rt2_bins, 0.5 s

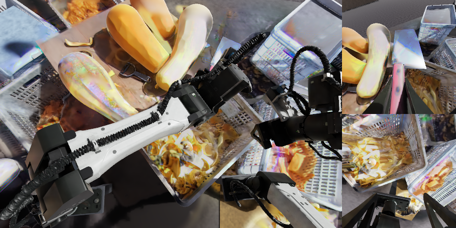R 171 -323 160, 19 5 -98, 23 -97 0, 94. L 356 -171 172, 76 -33 -56, -49 -85 -17, 24. Camera 90 -7 611, 31 -6 -95, -7 -100 4

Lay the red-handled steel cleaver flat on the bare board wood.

0 128 128 128 128 128 128 1 109 206 146 126 128 152 255
